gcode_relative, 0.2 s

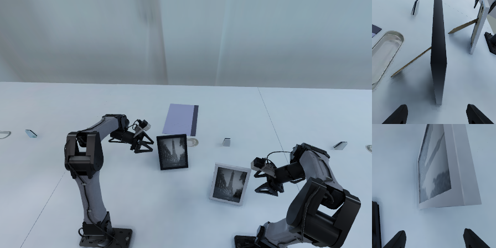R 208 -308 140, 2 63 -77, 96 -22 -16, 69. L 377 182 138, -5 -89 -46, -91 -15 39, 70. Camera -105 -30 828, 68 5 -73, 5 -100 -1

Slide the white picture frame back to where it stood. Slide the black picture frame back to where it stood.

T1 G91 G1 X-1.0 Y-12.0 Z14.2 A-4.1 B-5.7 C0.2 S69.9
T2 G91 G1 X-1.8 Y13.0 Z16.1 A0.6 B-3.7 C-0.1 S69.8
